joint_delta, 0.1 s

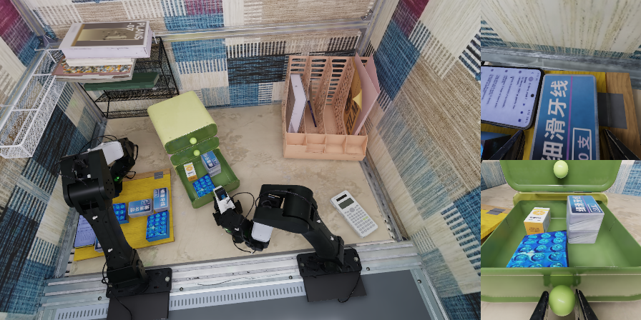R joints 69 122 35 66 44 14, 258 40 39, 88 38 -27, 40 -92 1, 23. L joints 8 123 81 -59 -47 -96, 326 474 44, -24 70 -67, 97 20 -14, 73. Camera -150 -21 901, 55 -3 -84, -10 -100 -2

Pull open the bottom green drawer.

R518476472495526514490 L497462551407505496501
